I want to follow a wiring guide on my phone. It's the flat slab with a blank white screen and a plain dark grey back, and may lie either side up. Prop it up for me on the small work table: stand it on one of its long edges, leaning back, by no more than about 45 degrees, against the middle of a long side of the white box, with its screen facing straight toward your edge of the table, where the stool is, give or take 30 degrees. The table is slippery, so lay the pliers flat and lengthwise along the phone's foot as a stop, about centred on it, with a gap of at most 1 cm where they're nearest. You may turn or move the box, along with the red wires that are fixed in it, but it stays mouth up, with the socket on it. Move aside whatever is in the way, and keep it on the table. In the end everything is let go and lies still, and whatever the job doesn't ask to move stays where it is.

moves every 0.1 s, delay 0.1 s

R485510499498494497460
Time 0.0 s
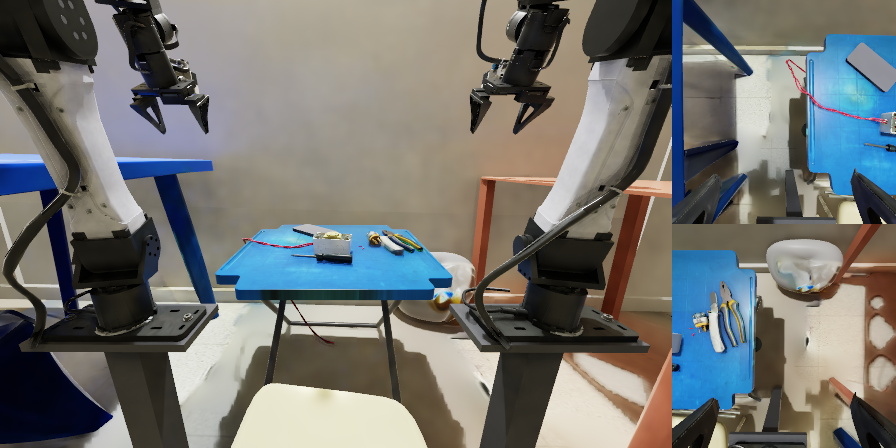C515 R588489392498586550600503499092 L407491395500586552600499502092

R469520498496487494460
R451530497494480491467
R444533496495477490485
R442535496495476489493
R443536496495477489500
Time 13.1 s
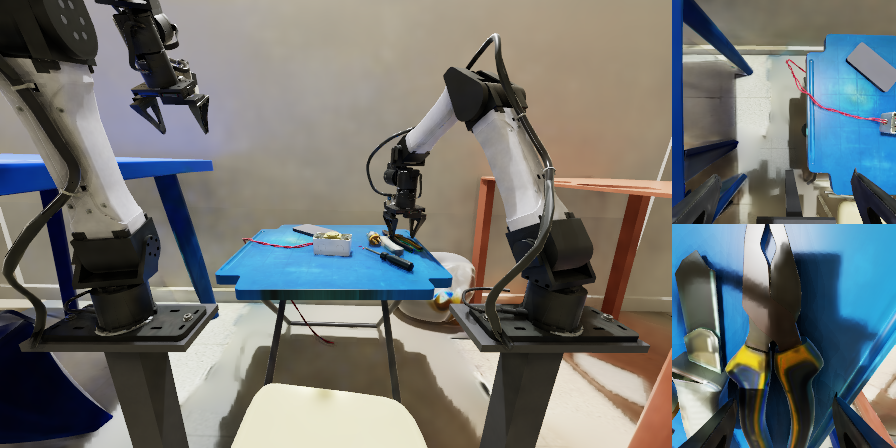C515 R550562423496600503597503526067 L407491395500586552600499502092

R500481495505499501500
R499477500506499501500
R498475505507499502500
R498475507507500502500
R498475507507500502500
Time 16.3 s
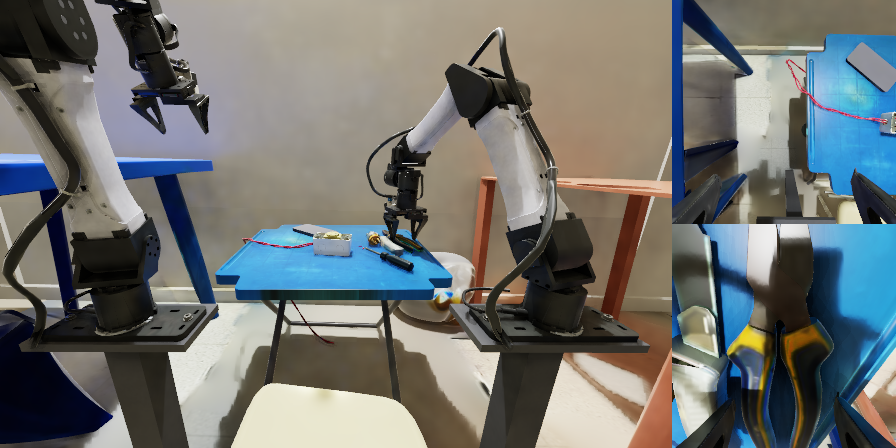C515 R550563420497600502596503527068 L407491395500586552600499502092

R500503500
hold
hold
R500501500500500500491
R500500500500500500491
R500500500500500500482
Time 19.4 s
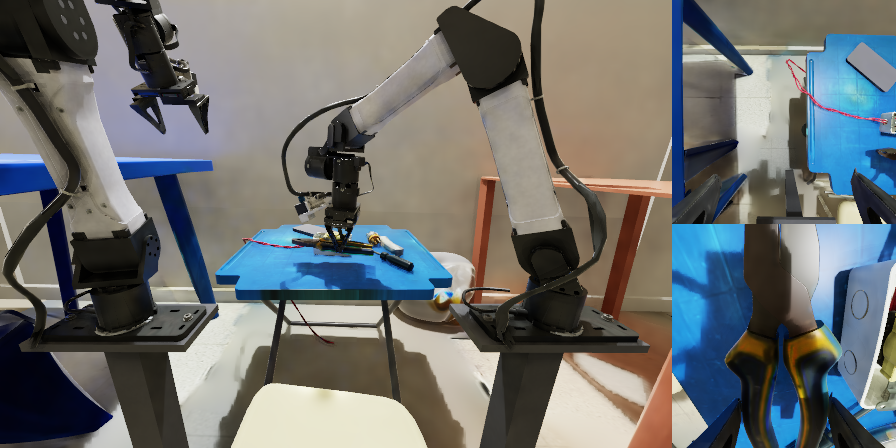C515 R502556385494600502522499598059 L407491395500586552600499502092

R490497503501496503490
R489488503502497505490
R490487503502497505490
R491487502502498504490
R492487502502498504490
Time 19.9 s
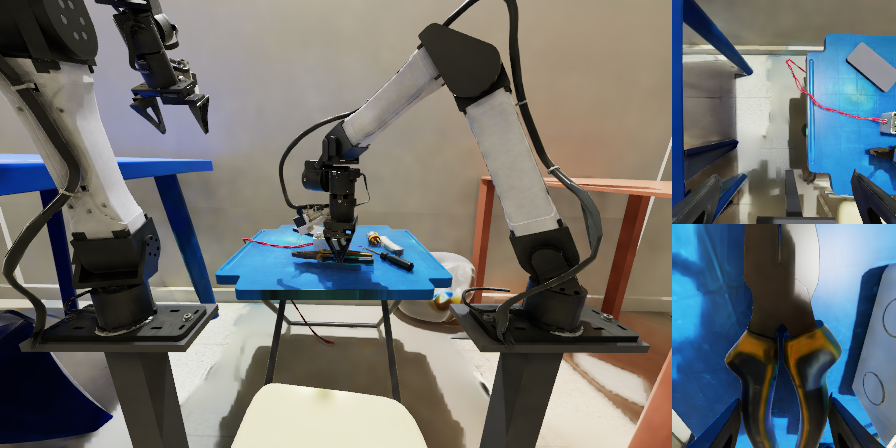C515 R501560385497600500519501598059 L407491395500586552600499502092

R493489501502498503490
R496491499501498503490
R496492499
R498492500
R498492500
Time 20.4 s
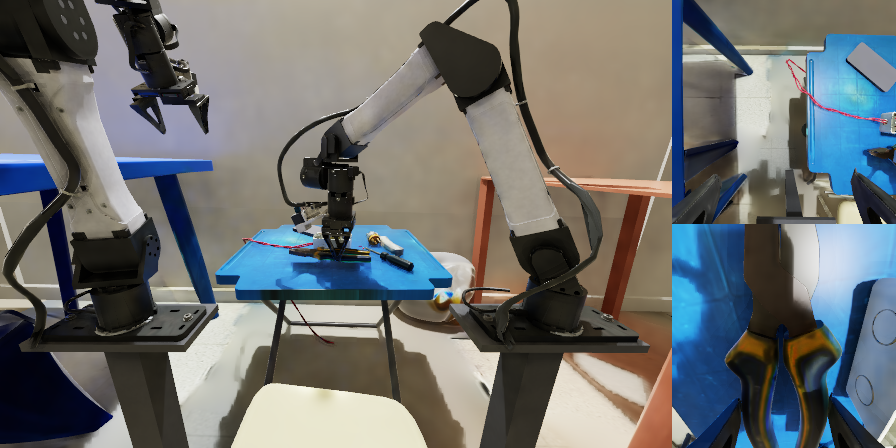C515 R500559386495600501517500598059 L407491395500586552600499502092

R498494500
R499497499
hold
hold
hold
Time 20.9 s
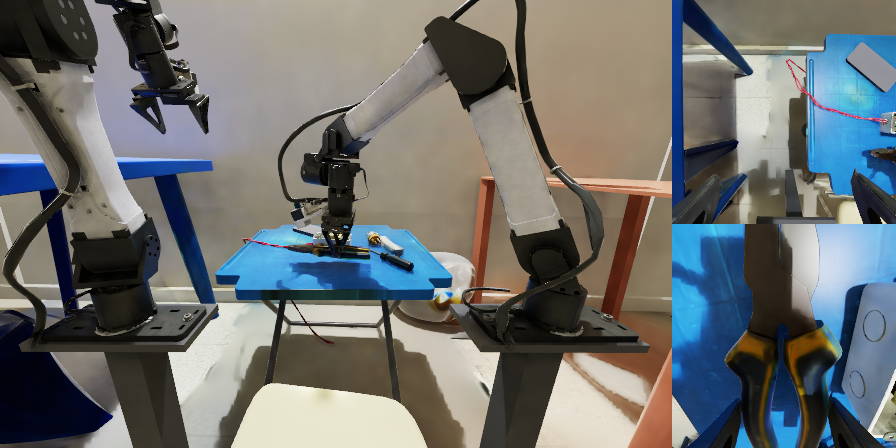C515 R499557386493600502517499598059 L407491395500586552600499502092

R499508498499501498490
R497516496498502496490
R496522495497502495490
R496529495496503494490
R501529496496503494490
R503524497496503495490
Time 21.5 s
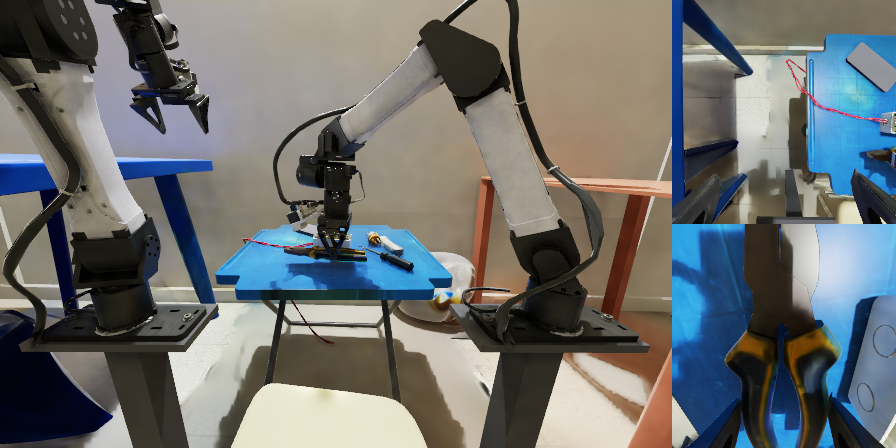C515 R497559384494600501517500599059 L407491395500586552600499502092

R503517498497503496490
R503516498498503496490
R503516498498502496490
R503516498498502496490
R503514499498502496490
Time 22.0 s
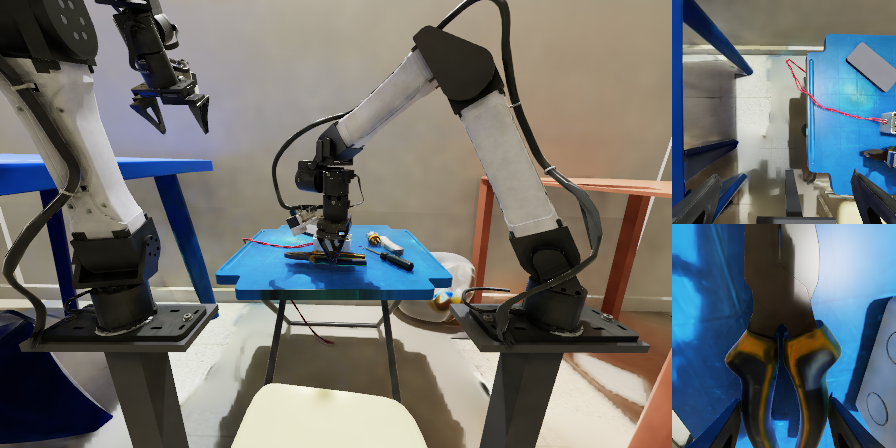C515 R497561384496600499518501598059 L407491395500586552600499502092

R502508499
R500503500
hold
hold
hold
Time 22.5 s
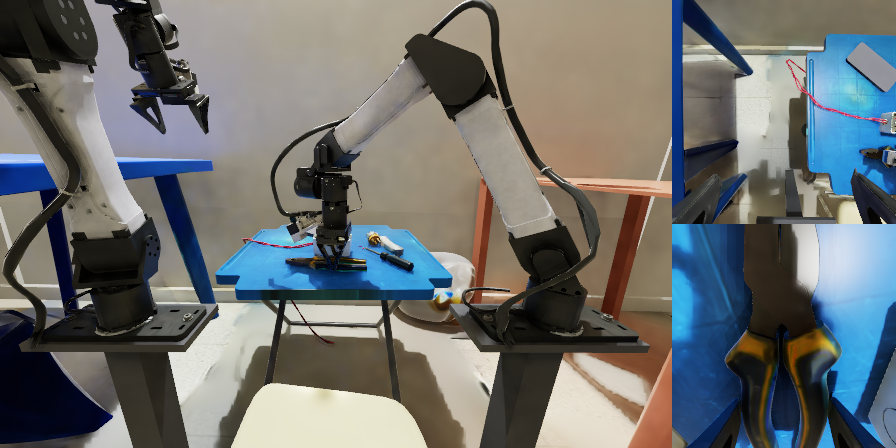C515 R497564383498600498520502598059 L407491395500586552600499502092

hold
hold
R501500501500499500514
R501500500500499500514
R502500500500499500510
R503502499
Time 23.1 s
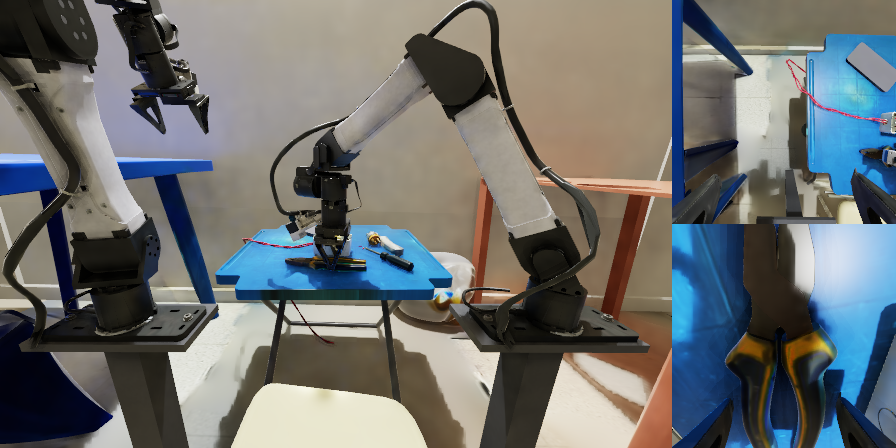C515 R497563384497600498520502598071 L407491395500586552600499502092

R503502499
R503502499
R502485499502500502500
R502469500504500505500
R500447507508501511500
R498432512511503515500
R495449534510508515520
R493472555509513513520
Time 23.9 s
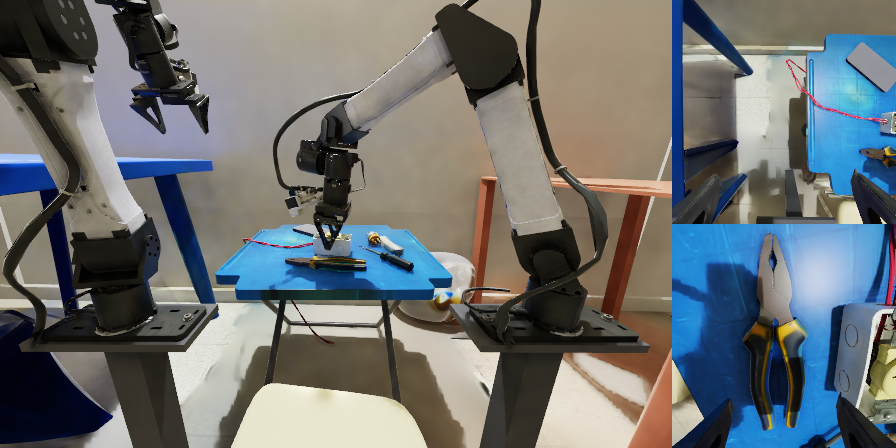C515 R495549386485599507520496598076 L407491395500586552600499502092

R491492572507517512510
R489501574505518512500
R488506572503518512500
R487504571503518514500
R485502571503518516500
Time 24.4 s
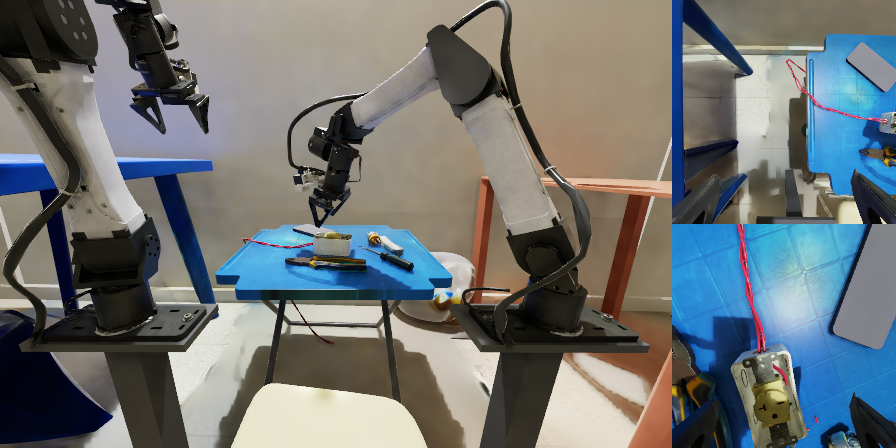C515 R490544415471593524541489591091 L407491395500586552600499502092

R485502570502518516500
R486503567500517516500
R487503565500516517500
R490503552499513515500
R492503540498510513500
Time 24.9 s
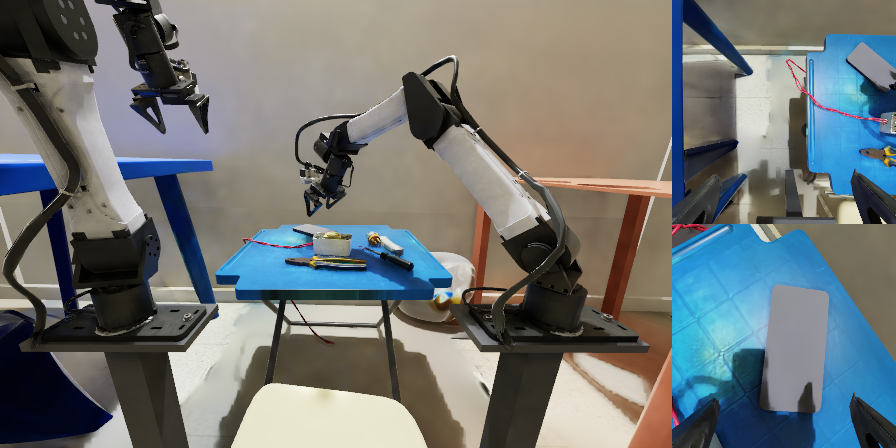C515 R484545443461584538560492579091 L407491395500586552600499502092

R495502523498506509500
R497502511497504506500
R499502505497503504500
R500502505498502503500
R501504504497502502500
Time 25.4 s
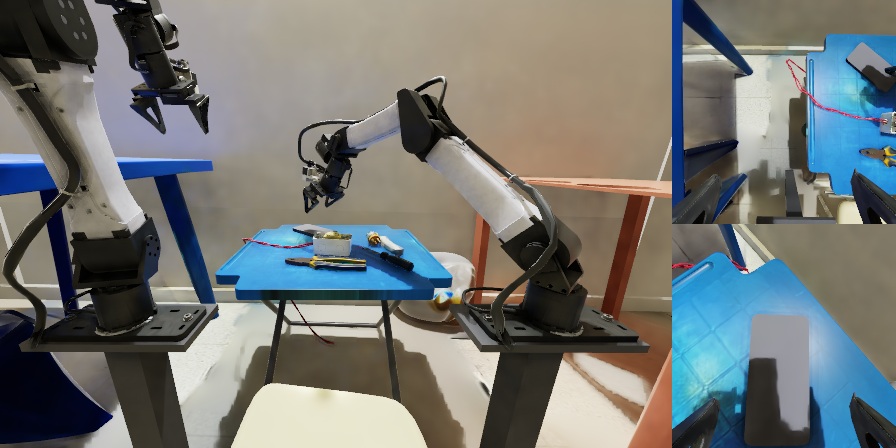C515 R482544450457580541565497576091 L407491395500586552600499502092

R502505503497502502500
R503505502498501501500
R503504502
R502504500
R500504499
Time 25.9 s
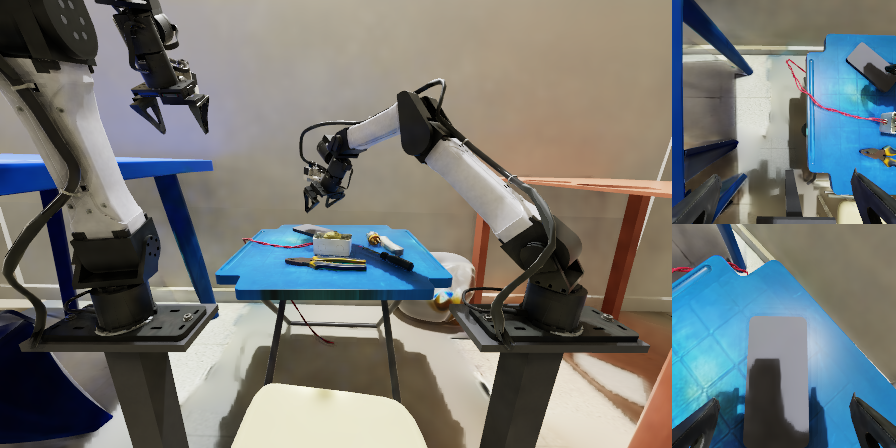C515 R482545451456580540566499575091 L407491395500586552600499502092

R500503499
R500503499
R500503499
R500503499
R500503499
R501503499
R501503499
R501503499
R500502499
hold
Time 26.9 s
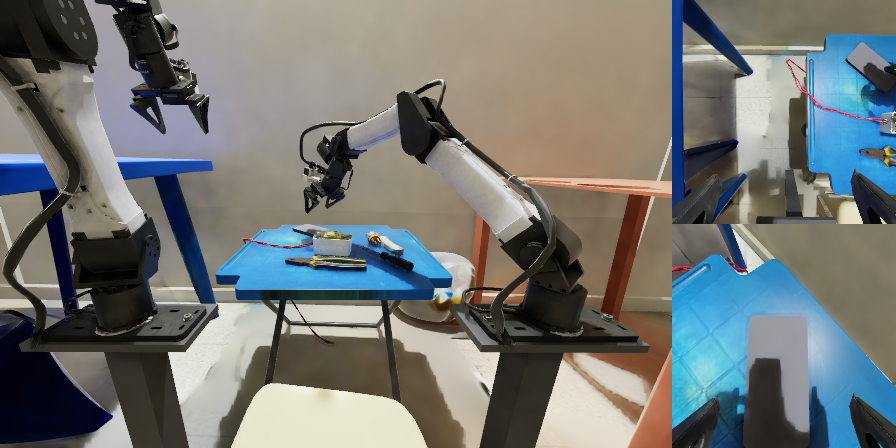C515 R482545451456580540566499575091 L407491395500586552600499502092

hold
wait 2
R500513499498500499500
R500527497496500498500
R500541496495501497500
R500548494494501496500
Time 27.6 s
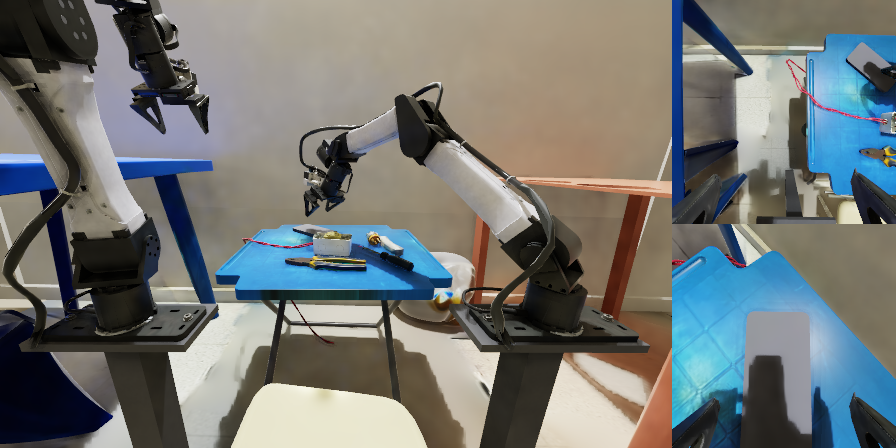C515 R482550451457582538566500575091 L407491395500586552600499502092

R500540495494501496500
R500530497496501497500
R499513499
R498500501
R498498501
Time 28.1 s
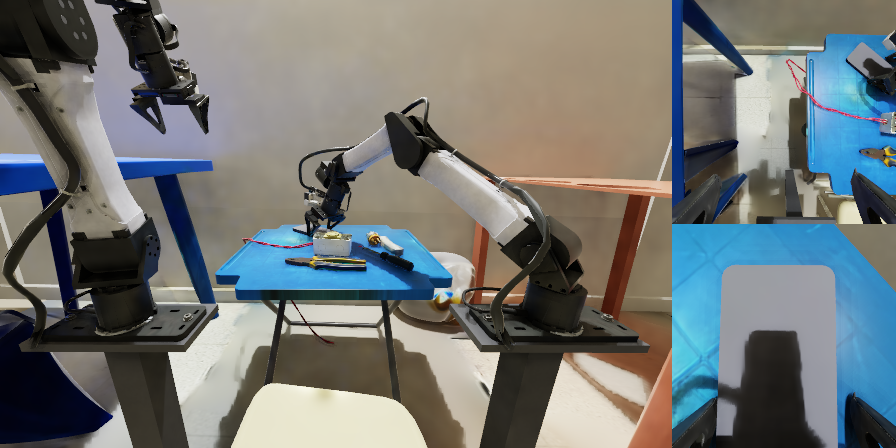C515 R483565449461586532567502575091 L407491395500586552600499502092

R498498500
R498498500
R498498500
R498498500
R498498499
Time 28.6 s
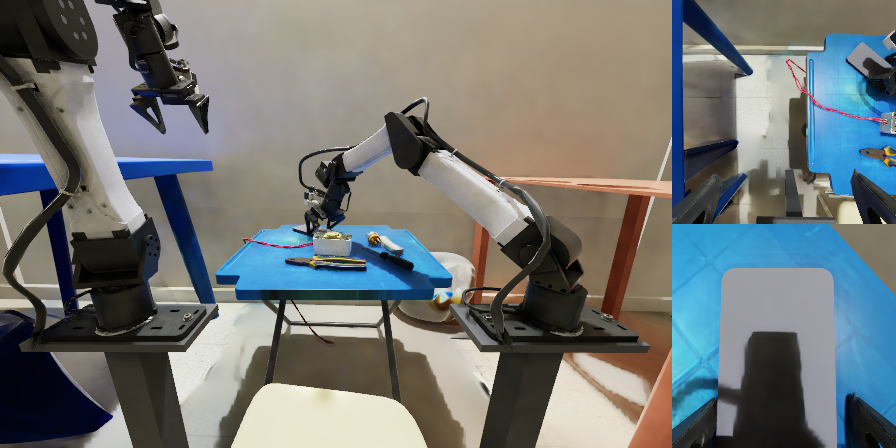C515 R483565450461586533567502574091 L407491395500586552600499502092

R498498499
R498498499
R499498500
hold
hold
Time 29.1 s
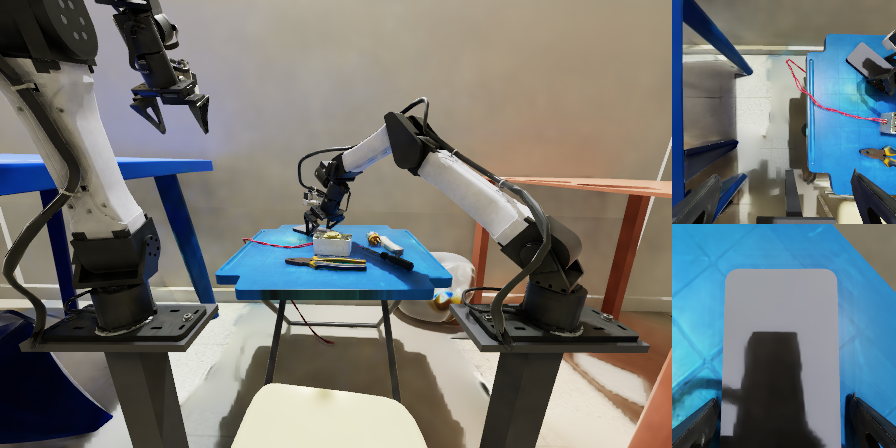C515 R483565449461586533567502574091 L407491395500586552600499502092

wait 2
R500498501500500500492
R500499501500500500492
R499498501500500500484
R499498501500500500484
R499498501500500501484
R499498501500500501484
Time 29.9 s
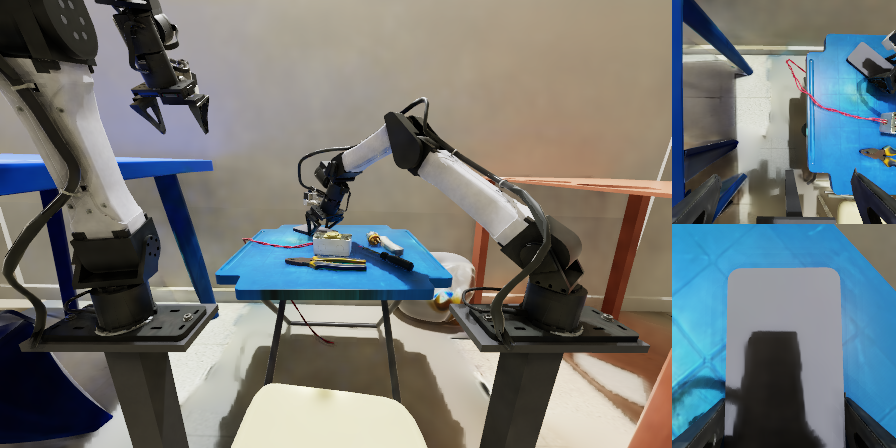C515 R483565449461586533567502574077 L407491395500586552600499502092

R499498501500500501492
R499499501500500501492
R500498502500500500492
R500498501
hold
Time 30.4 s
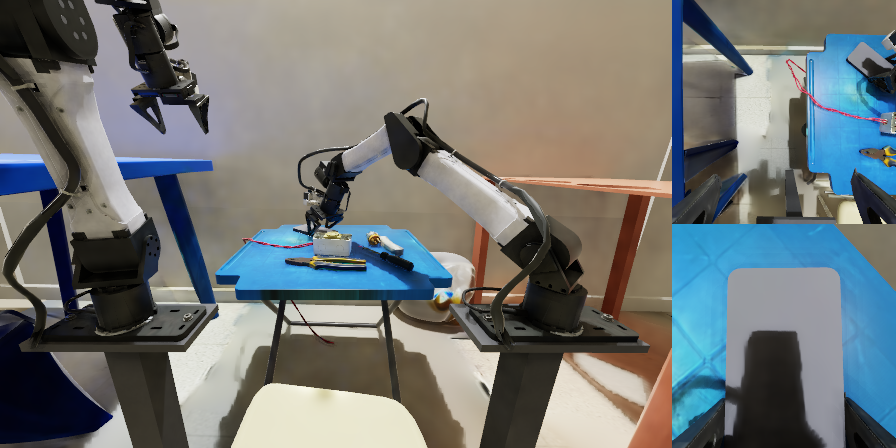C515 R483565449461586532567502574077 L407491395500586552600499502092

hold
hold
R499480502503500502490 L509505501499510502468
R499462503505500504490 L519510503499519504468
R501441495503499508490 L530516504499531506485
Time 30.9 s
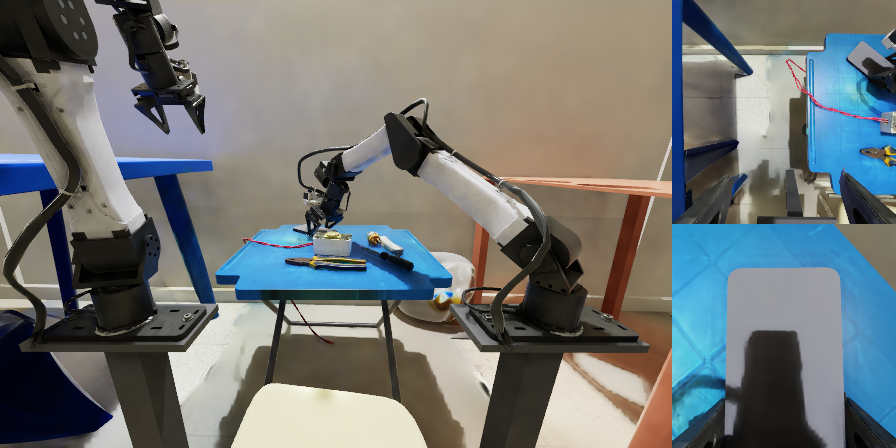C515 R483565449461586532567502574077 L407492395500586551600500499068

R504420487501498512490 L539519505500540507500
R509415468492494518490 L543519505503546507500
R512422452482491524490 L545519505505549507500
R517442440473488527490 L546518504507550507500
R518460434468487528490 L547518503509550507500
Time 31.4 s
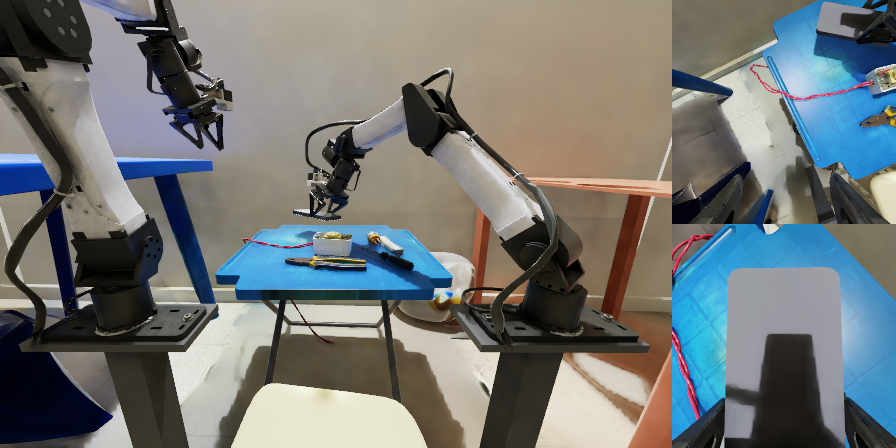C515 R486547439450584520562519576077 L420500400517587547588508453060

R515467429466485528490 L547518502511550506500
R511464427467484530490 L547518501513550505500
R506458439475486530490 L547518501515549504500
R503456451482489528490 L548518500516549503500
R500459469491492523490 L548518499518549503500
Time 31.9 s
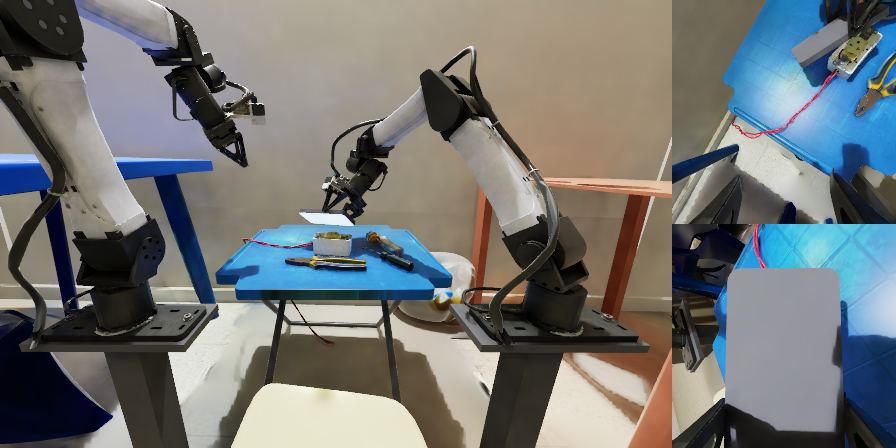C515 R494545414432569477545565561077 L437509405537582543546524415060

R498465481496495517490 L548518499519548502500
R499470489500497513490 L547520499520547502500
R501474491500498510490 L547522498521546501500
R501475492501498509490 L545521497522544501500
R502476492501498509490 L544520496523541500500
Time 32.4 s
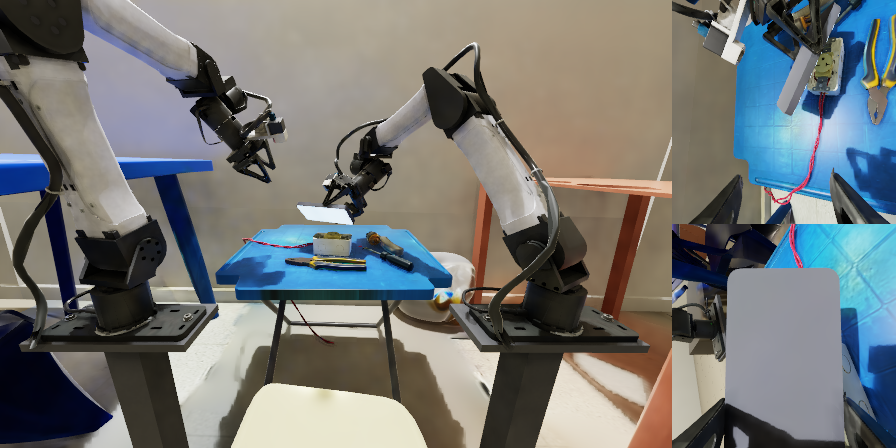C515 R493541409426560470536573558077 L456515410556573538495549413060

R501478494501499508490 L537515495520535499500
R500485496500499506490 L530513493516529499500
R499494497499499503490 L520508493510519499500
L513504492505512499500
R500503500 L508502493502508499500
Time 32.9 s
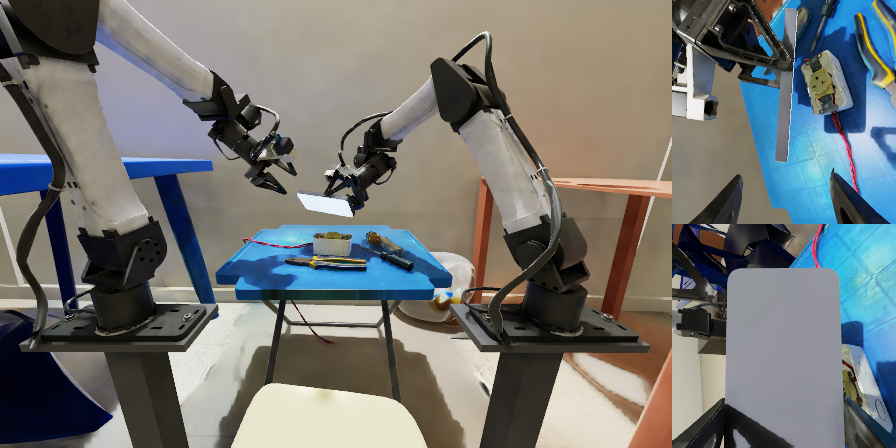C515 R493535408422555470529575560077 L467520411567566533468566433060

R500503500 L507502494501506498500
R500503501 L507502494500505498500
R500503501 L506502494499505498500
R500503501 L505501496499504499500
R500503501 L504501497
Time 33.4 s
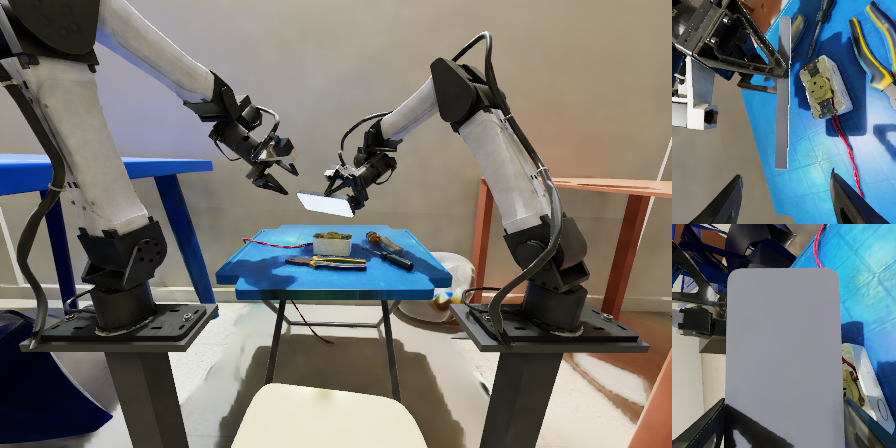C515 R493534407422554469529575559077 L469520410569565531465568435060

R500503501 L502500498
R500503501
R500503501
R500503501
R500503501
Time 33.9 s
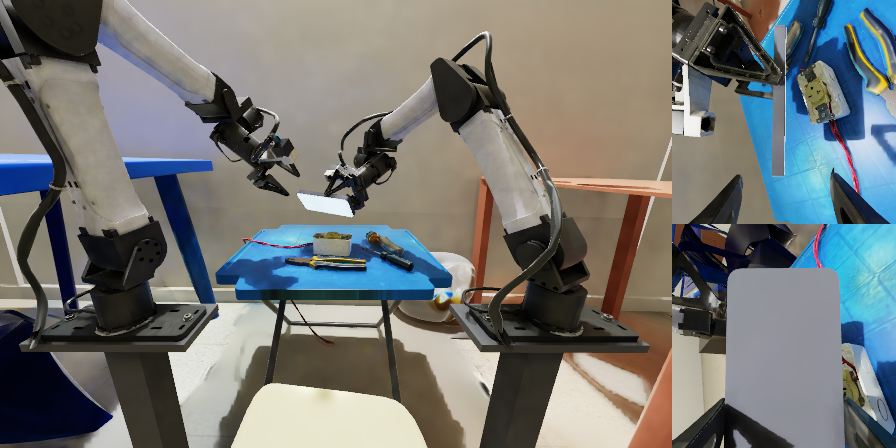C515 R493534407422554469529575559077 L470520409570565529464567435060

R500503501
R500503501 L500498502
R500503501 L500498501
R500503501 L500498501
R500502501 L500498501
L500498501
L500498501
L500498501
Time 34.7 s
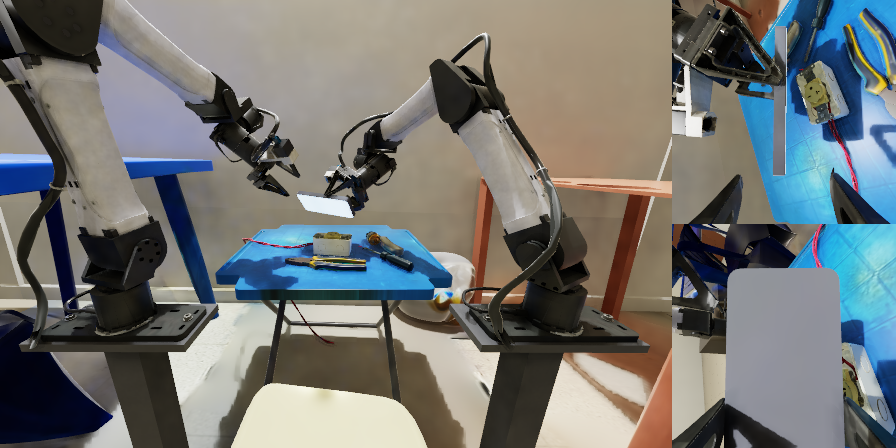C515 R493535407422554469529575559077 L470521409570565528464567435060

L500498501
L508504504
L517510506
L522518508
L521525507497497502500
L517528505496496503500
L514529503495496503500
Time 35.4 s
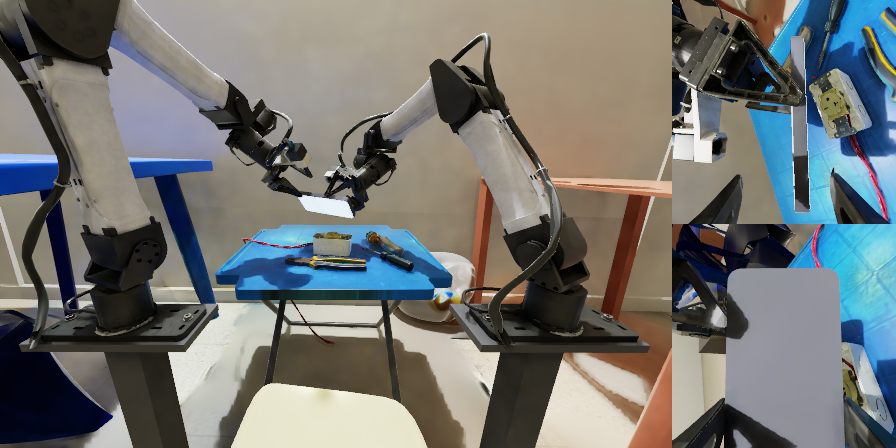C515 R493535407422555469529575559077 L479522413572563529463571440060

L506525500495496503500
L499520498495496503500
L496516498496496503500
L496514498497497503500
L496514498497497502500
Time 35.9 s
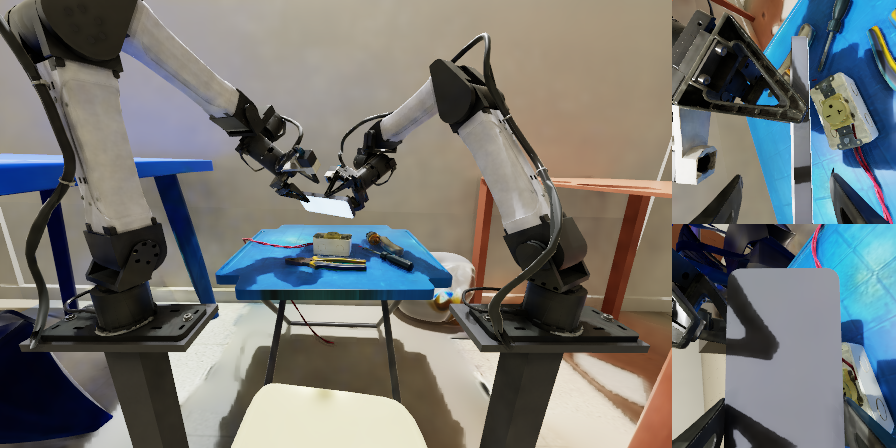C515 R493535407422555469529575559077 L482525414571564529463569438060

L496514498497497502500
L497511498497498502500
L498506499
L499504499
L500502499
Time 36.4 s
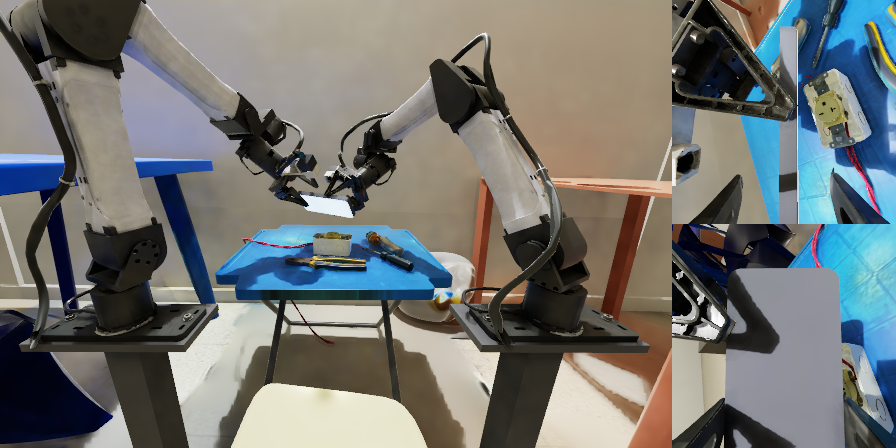C515 R493535407422555469529575559077 L481528413569566530464567436060

L500502499
hold
hold
L500500499500500500491
L500500499500500500491
L500500499500500500482
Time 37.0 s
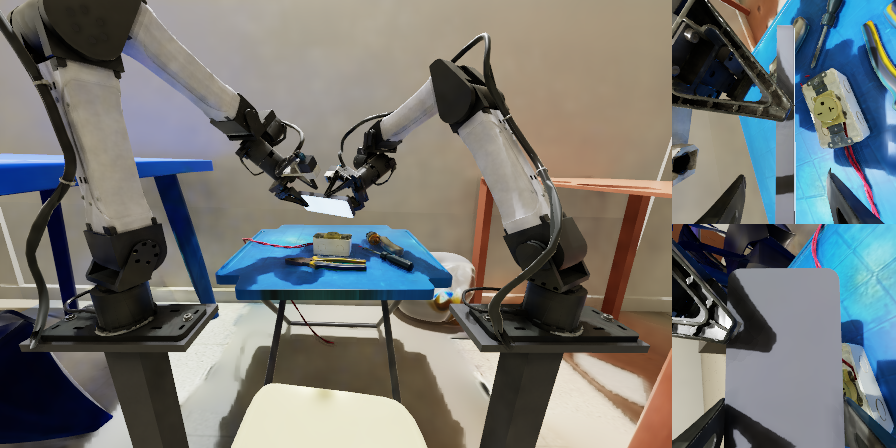C515 R493535407422555469529575559077 L481529413569566529464567435054

L500499500500500500482
L500499500500500500482
L500499500500500500482
L500499500500500500482
L500499500500500500485
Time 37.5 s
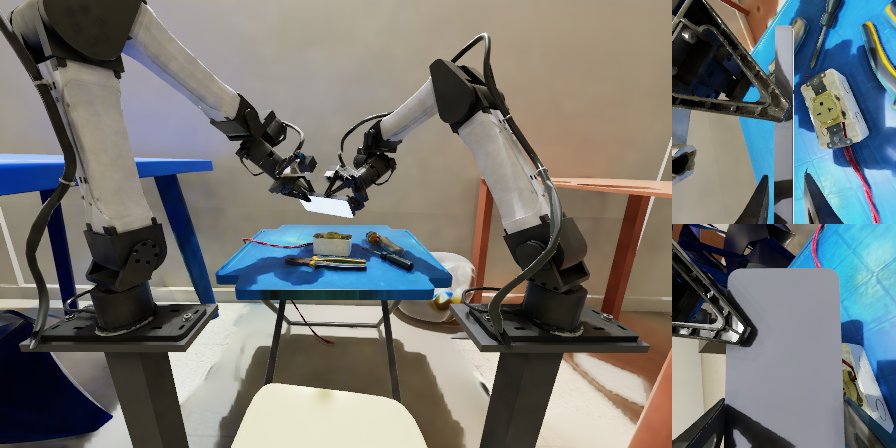C515 R493535407422555469529575559077 L481529413569566529464567435019

L500499500501500500488
L500499500500500500490
L500500500500500500495
L500499500500500500495
L500499500500500500495
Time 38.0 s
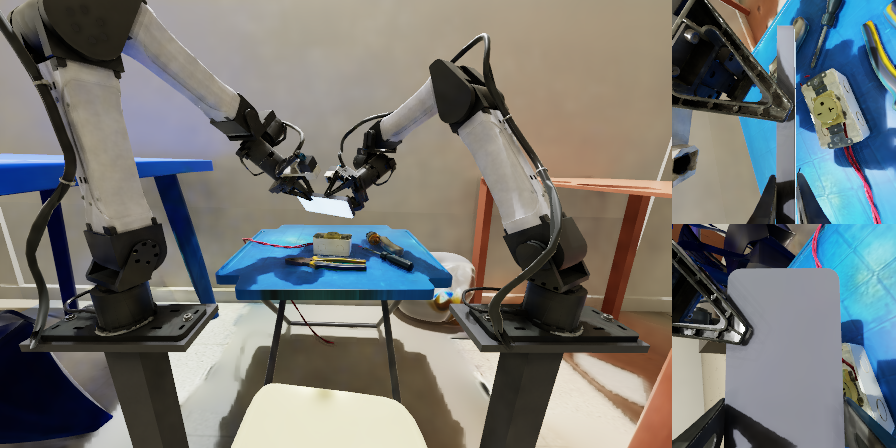C515 R493535407422555469529575559077 L481529413569566529464567435013

hold
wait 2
R500500501501500500515
R500499501501500500515
R500500500500500500511
L502496502502501498490
